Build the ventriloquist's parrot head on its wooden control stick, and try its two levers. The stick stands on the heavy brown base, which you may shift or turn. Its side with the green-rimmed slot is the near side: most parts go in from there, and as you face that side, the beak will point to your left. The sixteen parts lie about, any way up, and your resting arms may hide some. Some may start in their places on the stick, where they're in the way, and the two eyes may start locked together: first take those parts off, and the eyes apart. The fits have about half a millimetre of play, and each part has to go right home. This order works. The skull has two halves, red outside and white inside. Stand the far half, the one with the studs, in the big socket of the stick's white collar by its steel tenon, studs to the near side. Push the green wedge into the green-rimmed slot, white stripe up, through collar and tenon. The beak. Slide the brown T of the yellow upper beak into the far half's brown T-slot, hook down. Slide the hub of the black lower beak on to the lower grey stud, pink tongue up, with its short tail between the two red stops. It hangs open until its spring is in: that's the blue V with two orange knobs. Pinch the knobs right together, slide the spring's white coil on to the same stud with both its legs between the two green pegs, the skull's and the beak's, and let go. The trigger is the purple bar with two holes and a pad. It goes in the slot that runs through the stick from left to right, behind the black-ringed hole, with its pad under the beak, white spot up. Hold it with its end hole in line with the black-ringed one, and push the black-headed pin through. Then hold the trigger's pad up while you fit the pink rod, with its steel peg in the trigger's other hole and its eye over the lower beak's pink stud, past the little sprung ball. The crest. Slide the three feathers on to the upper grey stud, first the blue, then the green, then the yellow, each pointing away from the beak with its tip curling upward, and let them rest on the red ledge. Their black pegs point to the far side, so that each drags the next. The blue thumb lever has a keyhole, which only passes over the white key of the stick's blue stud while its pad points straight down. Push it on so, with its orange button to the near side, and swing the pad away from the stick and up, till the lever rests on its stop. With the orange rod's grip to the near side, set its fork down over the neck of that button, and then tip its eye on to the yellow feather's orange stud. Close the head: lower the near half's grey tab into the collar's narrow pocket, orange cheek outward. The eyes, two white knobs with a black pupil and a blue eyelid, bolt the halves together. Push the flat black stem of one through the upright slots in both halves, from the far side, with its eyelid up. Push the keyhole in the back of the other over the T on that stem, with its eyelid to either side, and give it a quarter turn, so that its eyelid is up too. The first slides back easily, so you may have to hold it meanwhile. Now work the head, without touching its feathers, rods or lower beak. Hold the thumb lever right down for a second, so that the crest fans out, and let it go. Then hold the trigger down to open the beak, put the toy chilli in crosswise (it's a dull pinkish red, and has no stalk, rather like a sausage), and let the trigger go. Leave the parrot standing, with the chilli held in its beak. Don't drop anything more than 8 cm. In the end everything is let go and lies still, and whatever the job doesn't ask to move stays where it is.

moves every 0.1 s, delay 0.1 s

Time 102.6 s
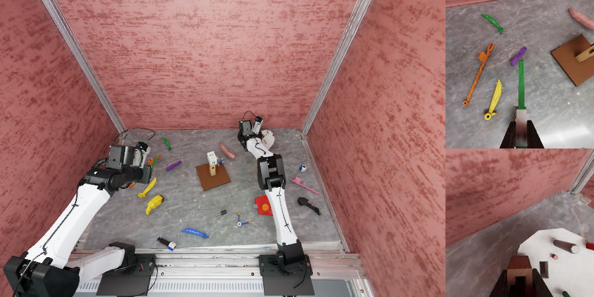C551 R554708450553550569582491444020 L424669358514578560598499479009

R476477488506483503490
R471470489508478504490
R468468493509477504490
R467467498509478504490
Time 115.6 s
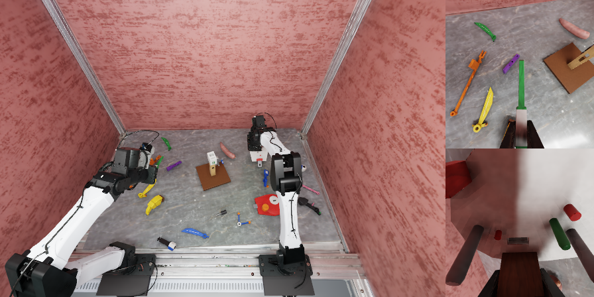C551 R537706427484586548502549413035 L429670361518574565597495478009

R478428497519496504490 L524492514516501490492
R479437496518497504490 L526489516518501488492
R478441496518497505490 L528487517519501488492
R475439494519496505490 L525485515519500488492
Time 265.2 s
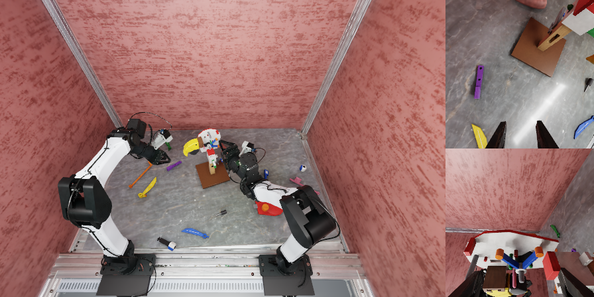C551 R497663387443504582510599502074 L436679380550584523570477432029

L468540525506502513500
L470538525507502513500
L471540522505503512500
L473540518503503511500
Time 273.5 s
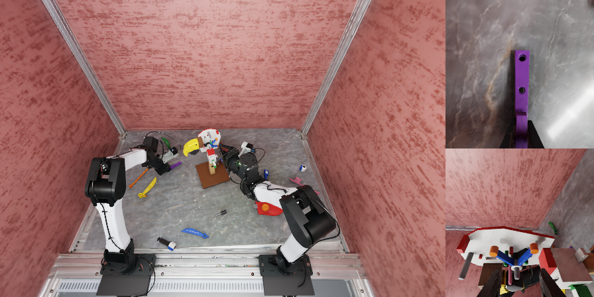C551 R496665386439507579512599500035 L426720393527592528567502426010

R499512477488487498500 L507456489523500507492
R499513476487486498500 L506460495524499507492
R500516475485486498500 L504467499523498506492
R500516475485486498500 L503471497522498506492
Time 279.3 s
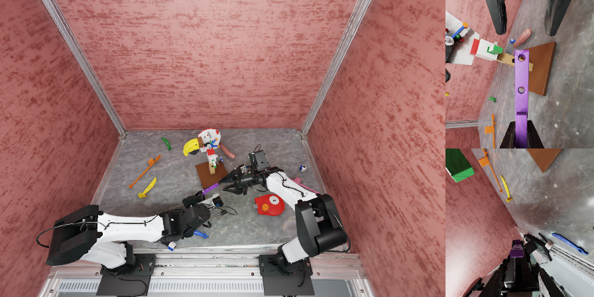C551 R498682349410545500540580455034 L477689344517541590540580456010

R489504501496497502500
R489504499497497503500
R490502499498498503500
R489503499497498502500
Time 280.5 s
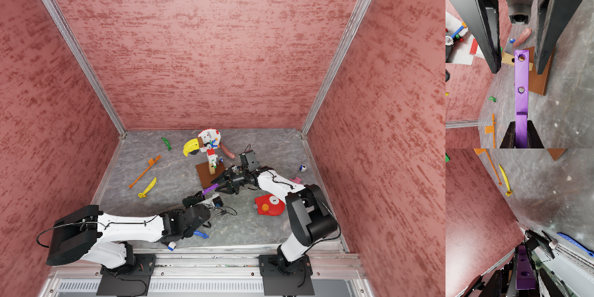C551 R489684349409541493540580455034 L477689344517541590540580456010

R501505501
R501506500
R501506500
R501506500
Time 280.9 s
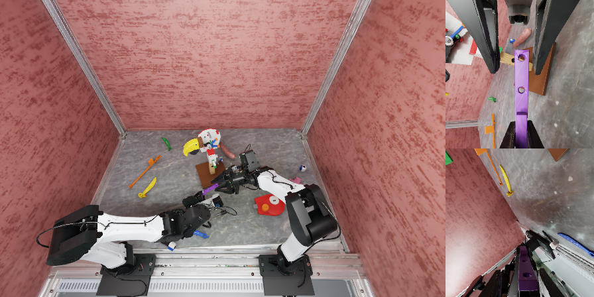C551 R489684350409541493539580455034 L477689344517541590540580456010

R502506499
R502506499
R501505498
R501502499
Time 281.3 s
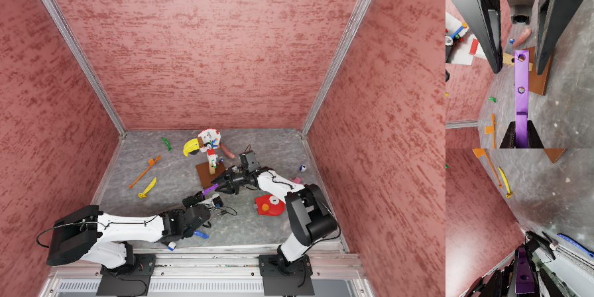C551 R489685350409542494539579454034 L477689344517541590540580456010

hold
hold
hold
R500500500500500501467
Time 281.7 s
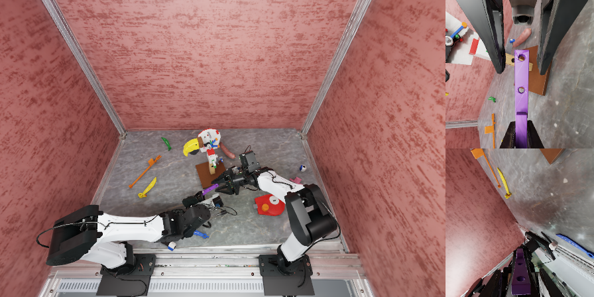C551 R489685350409542494540579453034 L477689344517541590540580456010

R500500500500500501467
R500500500500500500486
R500499500500500500487
R500499500500500500487
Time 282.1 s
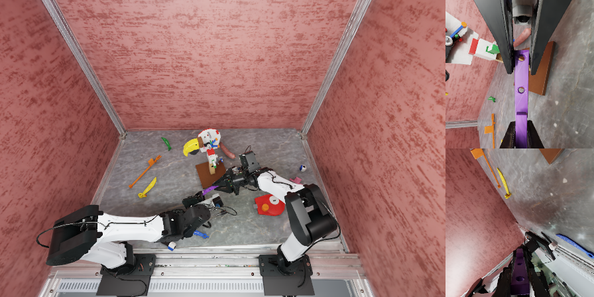C551 R490686350409542494540579453015 L477689344517541589540580455010

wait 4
L500500501500500500534
L500500500500500500534
R500499501501500500490 L497502500500499502525
R500499503502500500490 L494504500499499504500
R501496506506502500490 L488503489498499507500
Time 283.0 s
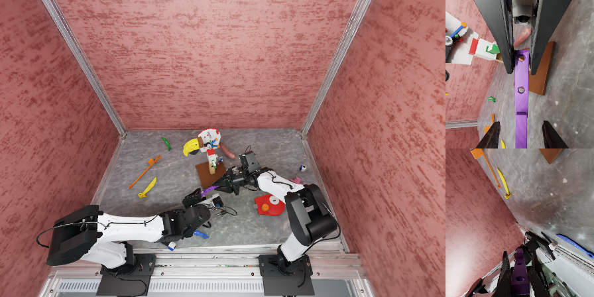C551 R490686350409542494540579453015 L477689344517541589540580455042

R503494510510504500490 L483501479497499510500
R505492513513506500490 L490497472494503504500
R506490513516506501490 L496495473492505498500
R505486514518508501490 L501497482490505494500
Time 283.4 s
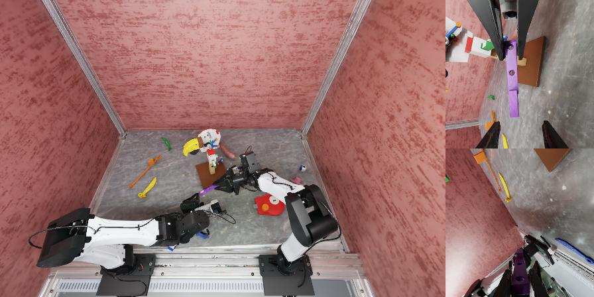C551 R490686351410543499539581456015 L475689337519545587534580451042

R504484514519509502490 L505500488488507492500
R503484514519510502490 L508502491487508491500
R502483515520511502490 L509502491487509491500
R500488506518511502490 L507502494487509491500
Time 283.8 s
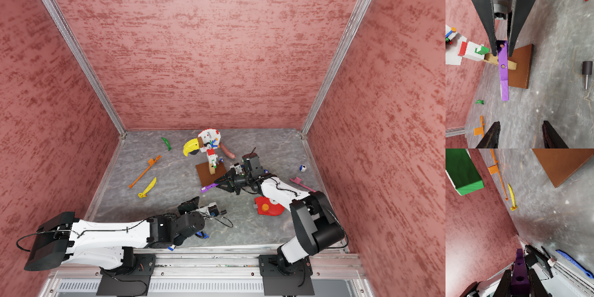C551 R491685353410543509537585464015 L476687333528551582537573442042

R498492495516511502490 L504504495487509492500
R497498487513509501490 L503505496487510493500
R496499485513509501490 L503505495487510493500
R497495495511507502490 L502504495487511494500
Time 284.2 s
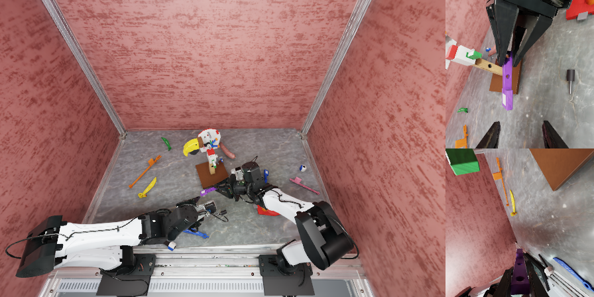C551 R491687348412543521536589471015 L477686332541556572540560430042

R499491503509506503490 L502504495487511494500
R500486510508505503490 L500504496488511495500
R500487509507504503490 L500504496488511495500
R500489506505503502490 L499503496486513493500
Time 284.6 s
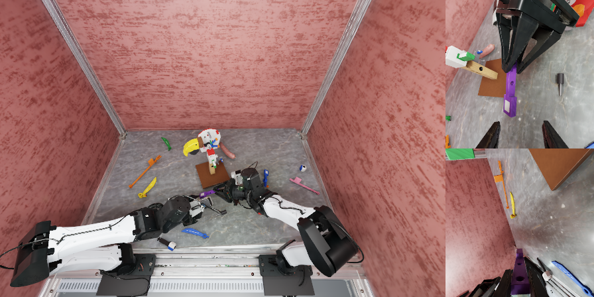C551 R491688346413542527535590474015 L477685333550560562539548422042

R500489504505502503490 L498500496483515490500
R500491503504501502490 L497499495481517488500
R499494501503500502490 L498497493480519486500
R500498501 L500497491480520486500
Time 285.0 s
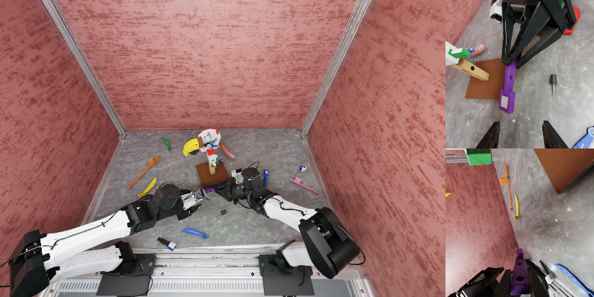C551 R490686347413539529533591477015 L474684335561562549538531413042

L500494491480520485500
L501491493480519484500
L500489495480519484500
L500487496481518483500
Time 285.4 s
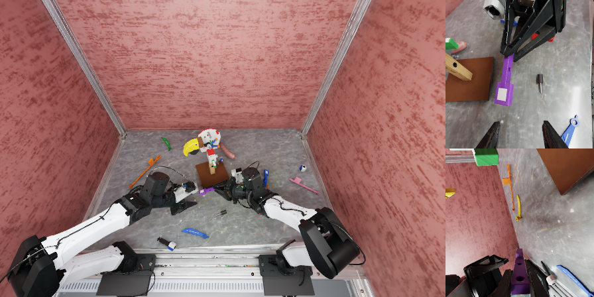C551 R490685348412538530532592478015 L470685337573561530532508405042

L498486496481517483500
L498487498481516483500
L497487501481515483500
L498490505487512486500
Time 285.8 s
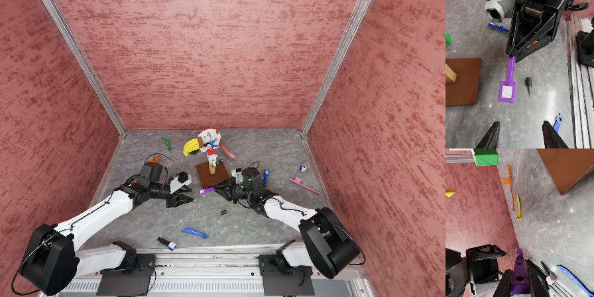C551 R490685348413538530533592478015 L468684339583555511523486404042

L500492506492510489500
L501493505497508492500
L501494507498506493500
L500494506499505495500
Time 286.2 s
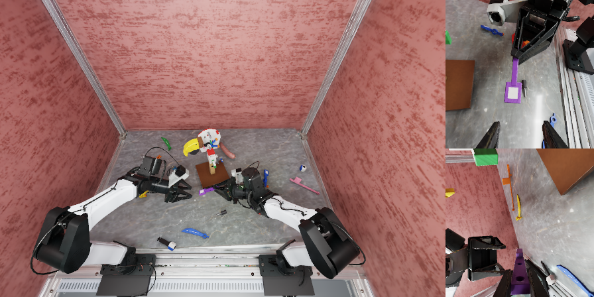C551 R490685348413538530533592478015 L467684342587549502516476404042

L502497505498504495500
L505498504498504495500
L506500504497504495500
L507500505498504495500
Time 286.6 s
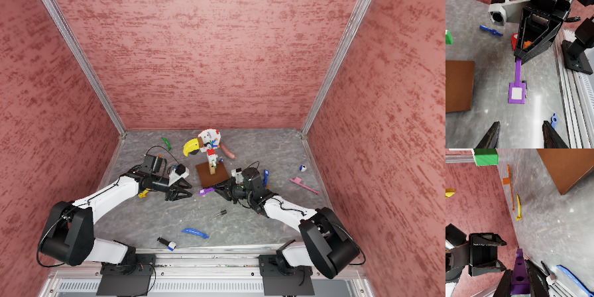C551 R490685348413538530533592478015 L467685344588548499514473405042

L507498505499503495500
L506495504500503495500
L505493503500503495500
L504493502499503496500
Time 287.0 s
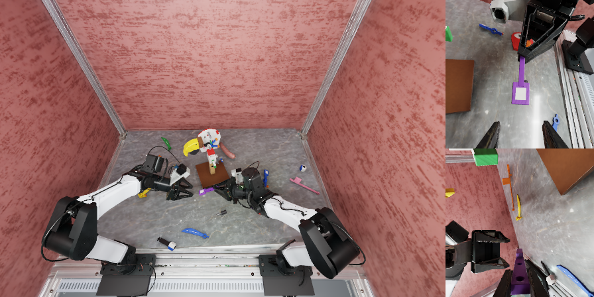C551 R490685348413538530533592478015 L467686345588548499514473405042

L504493502499503496500
L504493502499502496500
L503496500499502497500
L501498498
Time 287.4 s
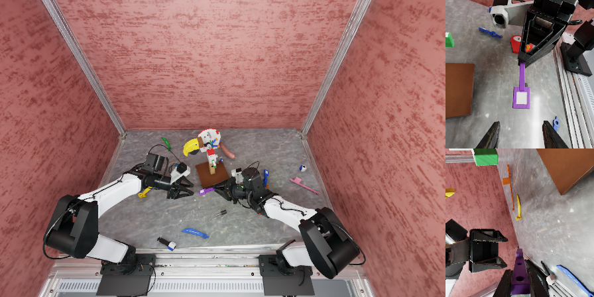C551 R490685348413538530533592478015 L468685346589546498512472405042

hold
hold
L507504500501501500500
L513509500502501500500
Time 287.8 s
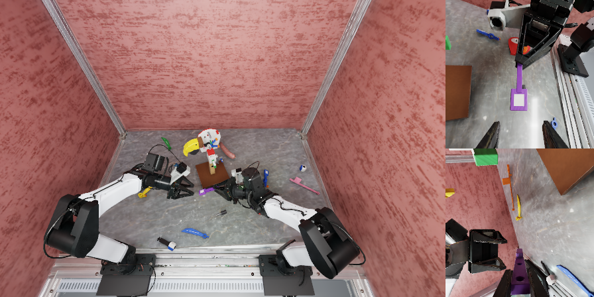C551 R490685348413538530533592478015 L469685345590544496510471405042

L512509501
L512511502502499501500
L510513502502498502500
L510515501501498502500
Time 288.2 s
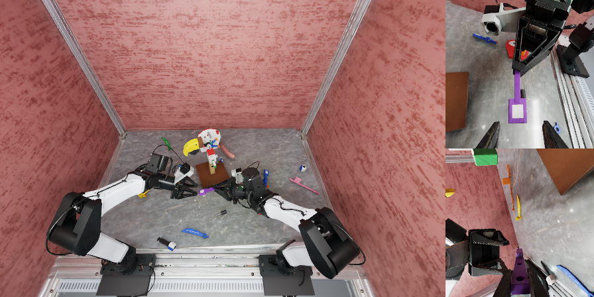C551 R490685348413538530533592478015 L472685345590543495507474404042

L507515502501497503500
L504514503501496503500
L504513504501496503500
L505514503500496504500
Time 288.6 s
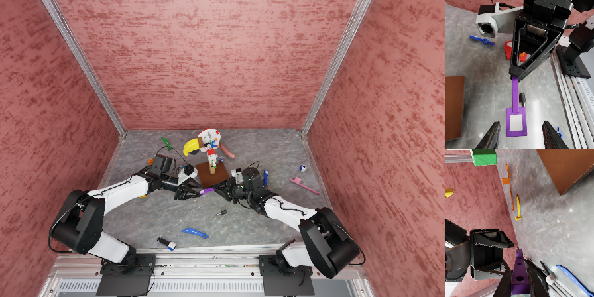C551 R490686348413538530533592478015 L476686345591542494505475403042

L506515503500496504500
L505515502500496504500
L502513503500496503500
L499512503500496503500
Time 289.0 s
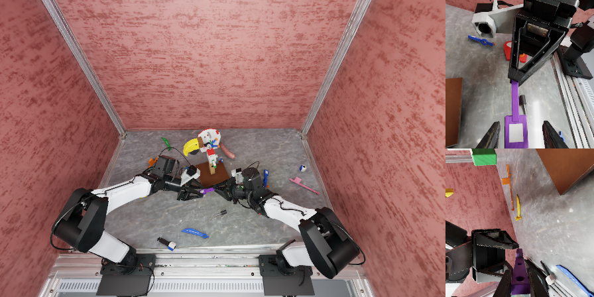C551 R490686348413538530533592478015 L479688345590542494505475403042

L498511503500496503500
L498511502500496504500
L497511502500496504500
L497511502500496504500
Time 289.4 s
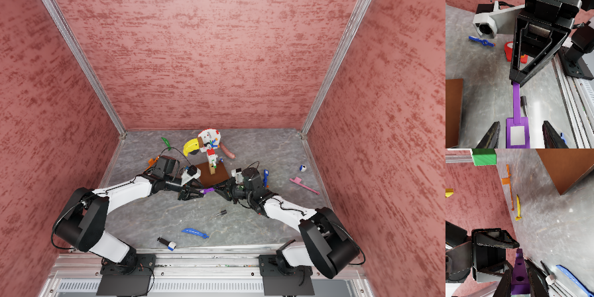C551 R490686348413538530533592478015 L479688345590542494506475403042

L497509501500497503500
L499505502
L500502501
hold
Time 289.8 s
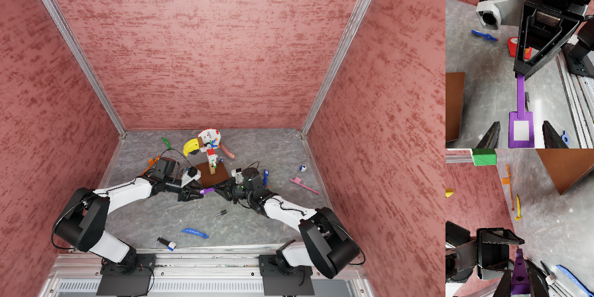C551 R490686348413538530533592478015 L478691345589545497509475404042

hold
L500499500499500500460
L500499499499500500460
L500499500500500500478
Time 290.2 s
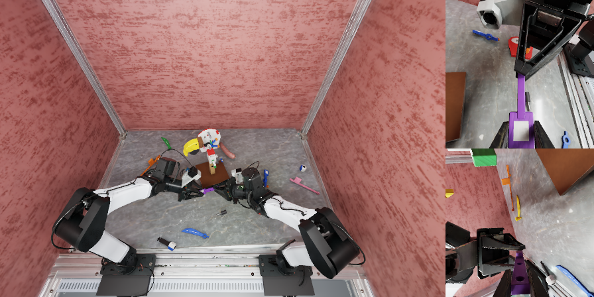C551 R490686348413538530533592478015 L478691345589545497509475404024

L500499500500500500478
L500499500500500500478
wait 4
R500500501500501500519
R502500502500501500519
R502502500498500499517
R502504497497499499500
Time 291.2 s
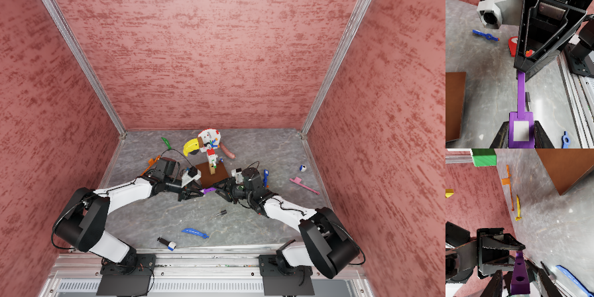C551 R490686348413539530533592478032 L478691345589545497510475404023

R510502488495497499500 L489499504501500498490
R519499481493495499500 L478498508503499496490
R523492482497495500500 L471500517508498494490
R522487483502494502500 L468502525513496493490
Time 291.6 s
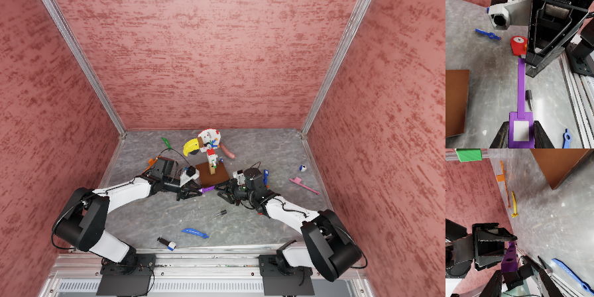C551 R494686345412541526534590474033 L475691348589545500512476404023

R515490487504494502500 L476503521514498493490
R511493490507492501500 L480506524516499494490
R507493492510490501500 L481508529518498494490
R506492494512490501500 L479509532518497494490
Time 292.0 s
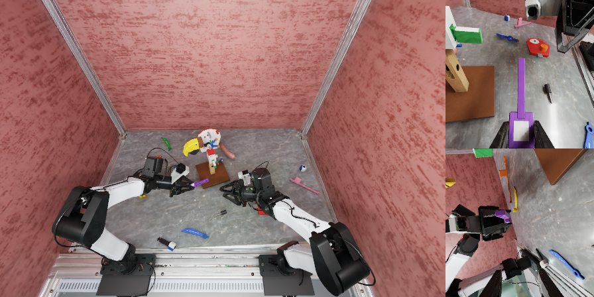C551 R498684343411539524534591478033 L467693355590542509517484403023

R505493494514489501500 L480511534518496495490
R505496495515488500500 L483510537518496495490
R504498495514488500500 L486509535517496496490
R504502495514487499500 L488514534511496496490
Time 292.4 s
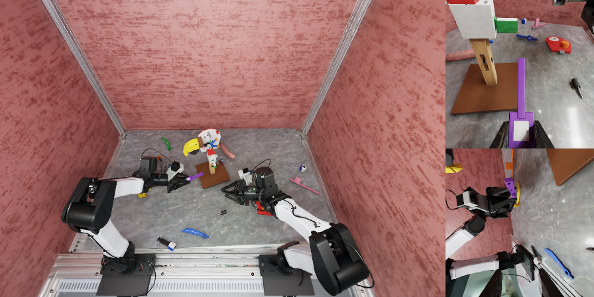C551 R501683342409536519535593493033 L460699367590537522525498403023

R504504494515485499500 L490518533506495497490
R503502496513488499500 L493514527503496497490
R503500496514487499500 L500511526501497497490
R503499496516485499500 L505510526500497497490
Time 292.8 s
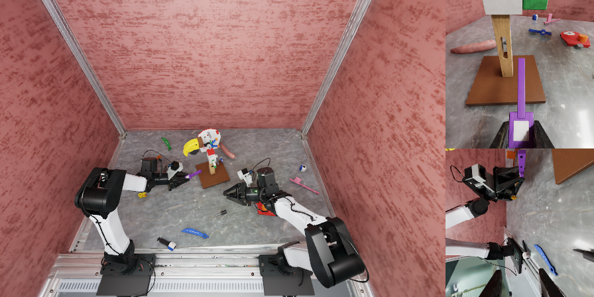C551 R502686340408536513537593506033 L457706374589536527529499404023

R504500497518484499500 L505507521501497497490
R504503496519483499500 L502504513501498498490
R505504494519482499500 L501499506
R505504494520481499500 L501498505
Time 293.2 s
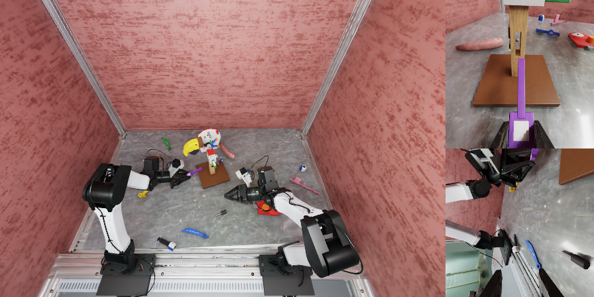C551 R504689339407537504537589526033 L458709379589535529532497405023

R505504495520481499500 L501498505
R505505494521481499500 L501499504
R505506493521481499500 L501500504
R505507493521481499500 L500500502
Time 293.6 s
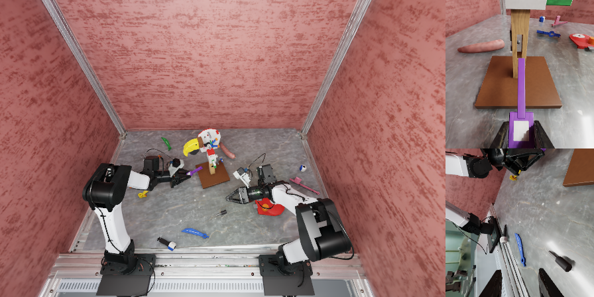C551 R505693339408540496533581549033 L458709380589534530532498405023

R504505495519483500500
R504503496516485500500
R504502496513488500500
R503502497512489500500
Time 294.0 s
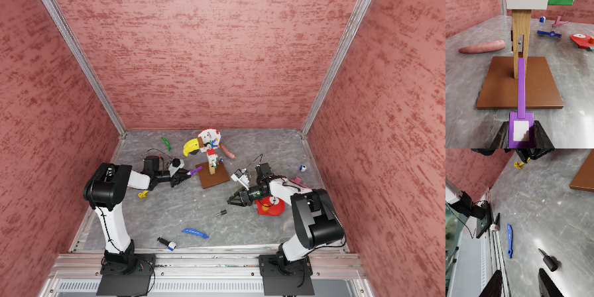C551 R506696338410543489525570568033 L458709380589533530532499405023

R503503498511490499500
R504505500511490499500
R504506501511491498500
R505507500511491498500
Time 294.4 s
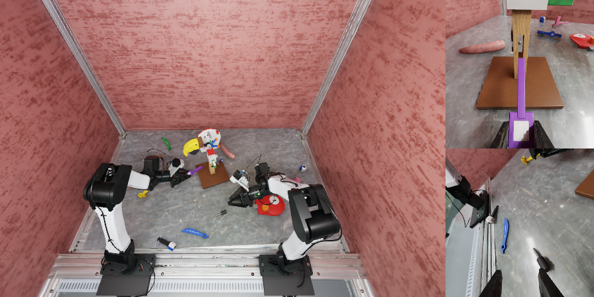C551 R506697338412544485516560579033 L458709380589533530532499405023

R505507499511491498500
R505507500510491498500
R505508501510491497500
R505508501510491497500
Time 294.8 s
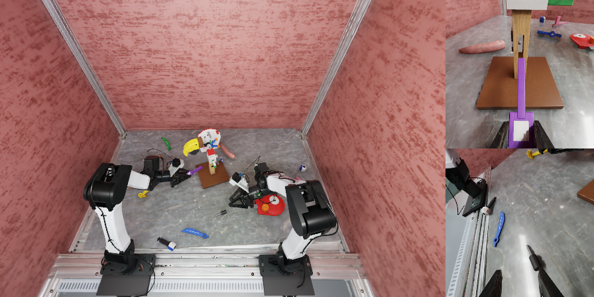C551 R507700338413547483509549587033 L458709380589533530532499405023

R505508500510491497500
R504508500510491497500
R504509500509491497500
R504509500509491497500
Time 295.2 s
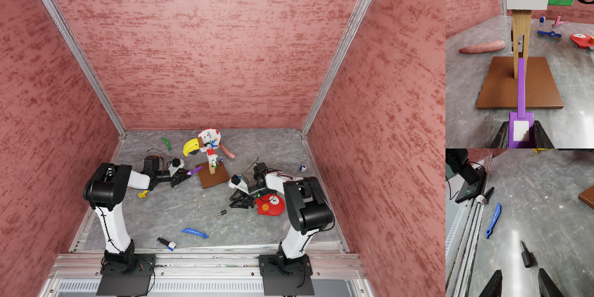C551 R508703339416550481502539592033 L458709380589533530532499405023

R504510499509490497500
R504510498509490497500
R504510498509490497500
R504509498508491497500
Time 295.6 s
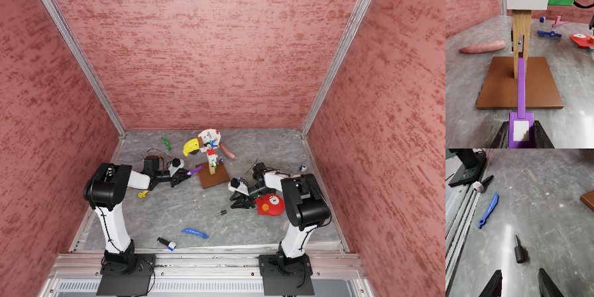C551 R509707340419554480493526596033 L458709380589533530532499405023

R504510498510489497500
R503511498510488497500
R502511498510488498500
R502507497506492498500
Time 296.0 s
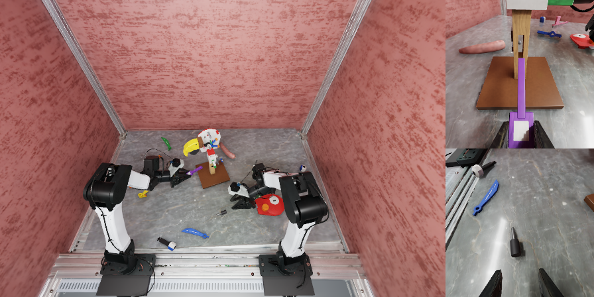C551 R510710340421558479484514598033 L458709380589533530532499405023

R501506496505492499500
R500506495506492499500
R500508494506491499500
R500508494506491498500
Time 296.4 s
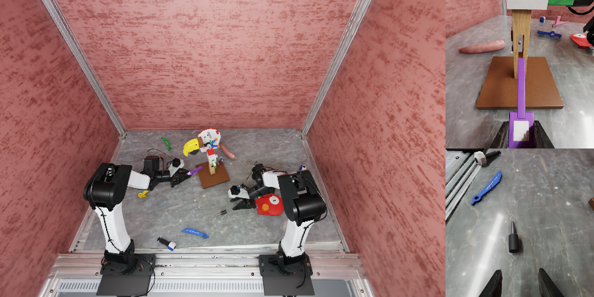C551 R510712340423560478476505597033 L458709380589533530532498405023

R501507493502493498500
R501505493500496498500
R501503494498498498500
R500501494497499498500
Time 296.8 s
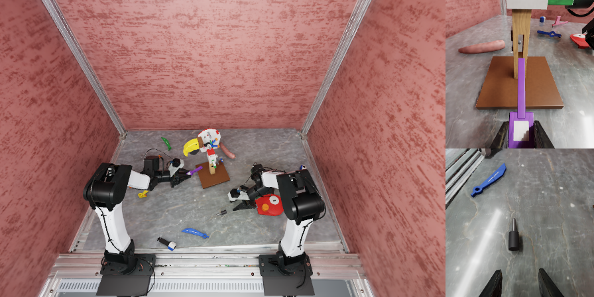C551 R510714340424562478471498596033 L458709380589533530532498405023

R500501493496499498500
R500501493495499498500
R501500493495500499500
R501500495496500499500
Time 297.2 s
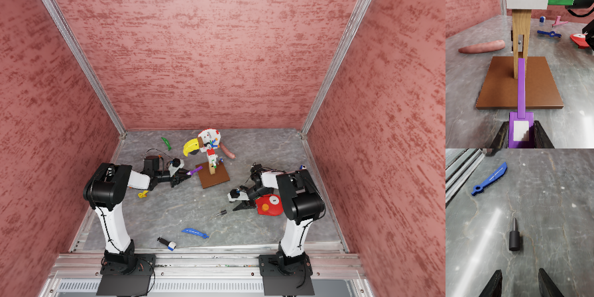C551 R510714340425562477470499595033 L458709380589533530532498405023

R500499497
hold
hold
hold
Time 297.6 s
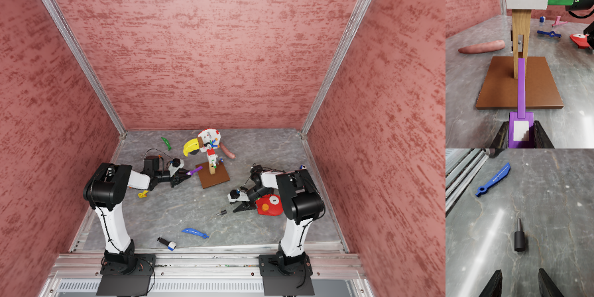C551 R510715338426562475470502595033 L458709380589533530532498405023

R500499502
hold
hold
hold
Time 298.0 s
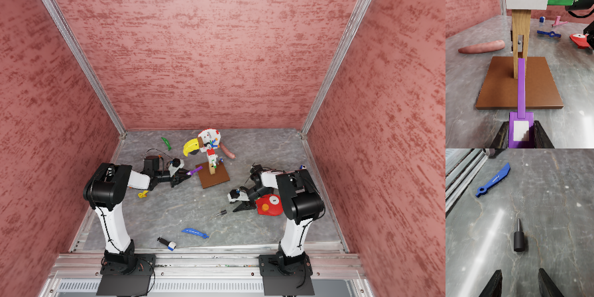C551 R510714339426562475469502595033 L458709380589533530532498405023

hold
R492506497500500499500
R486510494501499497500
R485511494
R487513494
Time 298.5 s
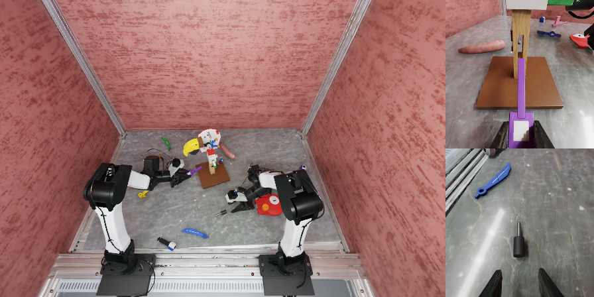C551 R508715338427563474467501595033 L458709380589533530532498405023

R490513498501502498500
R490513498501502498500
R492511499
R494509499
